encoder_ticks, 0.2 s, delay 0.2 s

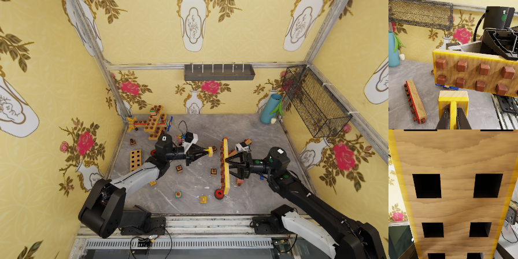R joints 22 51 26 21 -63 90, 176 -70 279, 8 100 -3, -5 -3 -100, 63. L joints -28 76 38 32 57 -1, 247 18 271, 9 -99 -6, -99 -10 10, 5. Camera -141 58 882, 65 1 -76, 0 -100 -2
2303,2626,2344,2292,1334,3073,63,1732,2909,2483,2408,2699,2041,5

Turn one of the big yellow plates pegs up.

2303,2626,2344,2292,1335,3073,22,1785,2935,2627,2149,2594,2119,0
